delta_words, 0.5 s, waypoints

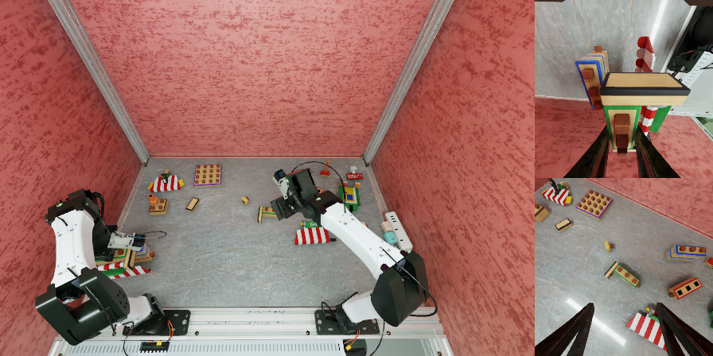R 65 700 465, -33 76 55, 83 -3 55, 80. L -483 730 283, -15 99 -8, 17 -5 -98, 31. Camera 893, 1 77 63, 100 -1 0

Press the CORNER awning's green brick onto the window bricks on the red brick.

R right 0 tipaway 0 open 1 L right 6 down 4 away 35 tipaway 3 tipleft 1 close 13
